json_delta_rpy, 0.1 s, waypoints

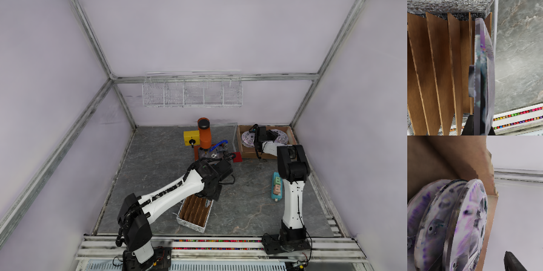R 547 -444 76, 48 -80 -37, 20 -31 93, 53. L 194 19 152, 12 -4 -99, -43 -90 -2, 6. Camera -93 58 882, 66 -5 -75, -10 -99 -2

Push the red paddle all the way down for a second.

{"right": {"position": {"x": -12.8, "y": 15.9, "z": 7.0}, "rotation": {"roll": 4.3, "pitch": 3.4, "yaw": 0.1}, "grip": 0.59}, "left": {"position": {"x": -10.8, "y": 14.9, "z": 76.8}, "rotation": {"roll": -6.8, "pitch": -14.9, "yaw": -0.4}, "grip": 0.00}}
